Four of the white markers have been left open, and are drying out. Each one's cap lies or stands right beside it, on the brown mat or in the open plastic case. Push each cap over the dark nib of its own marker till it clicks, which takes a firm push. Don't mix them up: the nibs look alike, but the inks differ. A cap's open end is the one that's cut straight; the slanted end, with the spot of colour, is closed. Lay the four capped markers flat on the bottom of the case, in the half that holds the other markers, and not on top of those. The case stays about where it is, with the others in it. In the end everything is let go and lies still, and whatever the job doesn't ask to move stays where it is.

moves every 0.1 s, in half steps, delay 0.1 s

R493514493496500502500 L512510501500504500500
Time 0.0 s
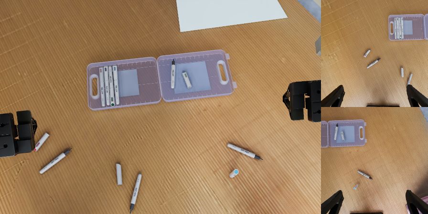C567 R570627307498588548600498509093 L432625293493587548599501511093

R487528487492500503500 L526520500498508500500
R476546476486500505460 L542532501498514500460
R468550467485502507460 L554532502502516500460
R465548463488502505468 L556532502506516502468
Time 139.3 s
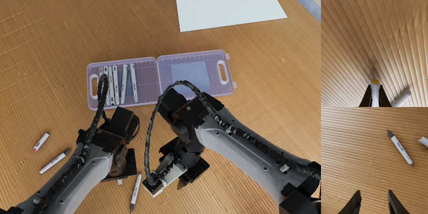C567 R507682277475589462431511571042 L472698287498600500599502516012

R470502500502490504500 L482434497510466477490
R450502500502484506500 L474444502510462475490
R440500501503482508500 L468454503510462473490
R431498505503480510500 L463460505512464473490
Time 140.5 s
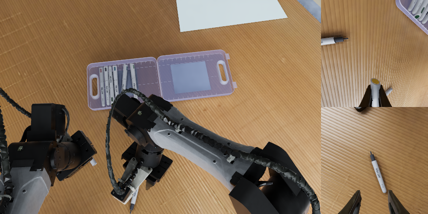C567 R487685277478588459415504552042 L454680295517595528577470556012

R486520495499494508500 L502482500509494489490
R491520493498496506500 L500482500507494489490
R493520493498498506500 L500482500507494489490
R495520492 L500482500507494489490
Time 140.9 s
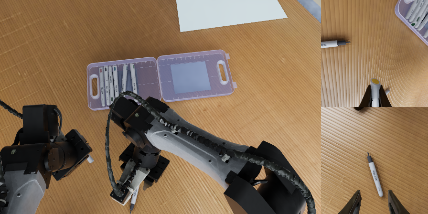C567 R485686277477588459414501550042 L452679296518593531574466559012

R495522492 L502480500509494489490
R495520492 L504480500509496491490
R495520492 L504482498507496491490
R497516492 L506484496505498490490
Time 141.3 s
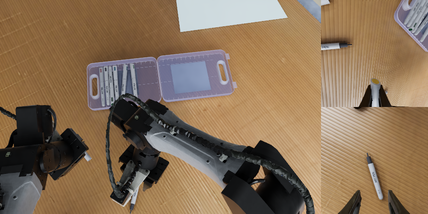C567 R485688276477588459413501550042 L451678297518592534571464560012

R497514492 L506486494505498492490
R496512494 L508488495505500492490
R498510494 L508488495505500492490
R498510494 L508488495503502492490
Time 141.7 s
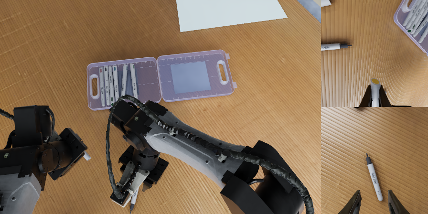C567 R485689276477588459413500550042 L451678297518592535570463561012

R499510492 L508488495502500494490
R499510492 L508488495502502494490
R498510494 L508488495502502494490
R498508494 L508488495502502494490
R498508494 L508488495502502494490
R499508492 L508488495502500494490
R498508494 L508490495502500494490
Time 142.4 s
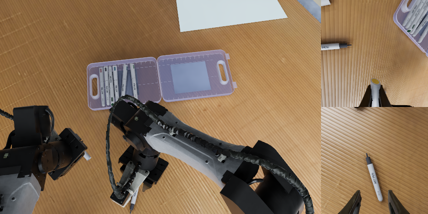C567 R485689276477588459413500550042 L451678297519592535570462561012

R498508494 L508490495
R498508494 L508492495
R498508494 L506492494
R498508494 L506492494
R500508494 L506492494
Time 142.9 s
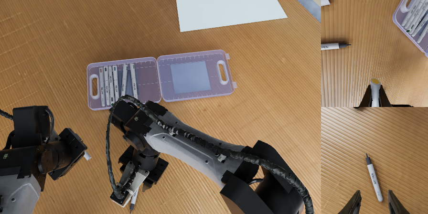C567 R485689276477588458413500550042 L451677297519591536570462561012

R500506496 L506492494
L506492494
L506494494
L504498494
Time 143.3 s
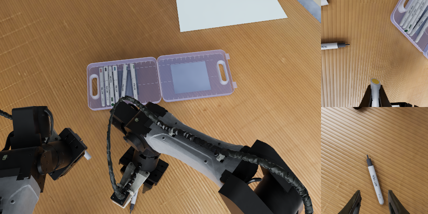C567 R485690275476587457413501550042 L451676297520591537569460560012

L502502494
L500504494
L500504494
L500502496
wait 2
R496510496
R495520490
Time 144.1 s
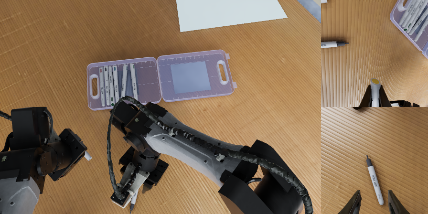C567 R485690275476587457413500550042 L452676297521591537569460560012

R493528485
R489528485
R487524491
R488520497
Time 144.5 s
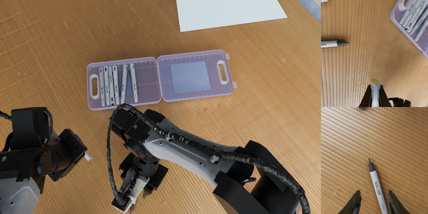C567 R485694273477587457412501548042 L452676296521591536569460560012

R490518499
R492516497
R492514497
R492512495
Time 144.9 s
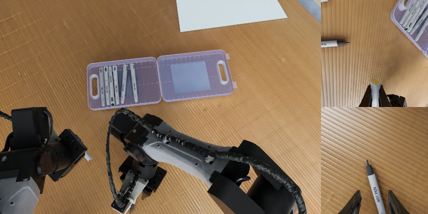C567 R484697272476587457413500549042 L452676296521591536569460560012

R492510497
R494510498
R494506498
R496504498
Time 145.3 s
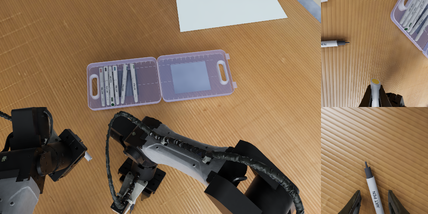C567 R483699272476587457413500549042 L452676296521591536569460560012

hold
hold
hold
R498502500500502498460
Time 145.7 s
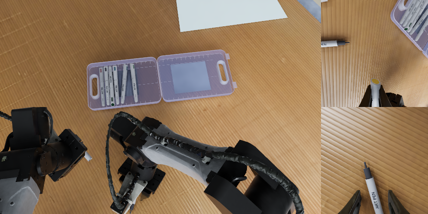C567 R483699272476587457413500549042 L452676296521591536569460560012

R498502500500502498460
R502502498500500498481
R502502502502500498490
R502502502502500498489
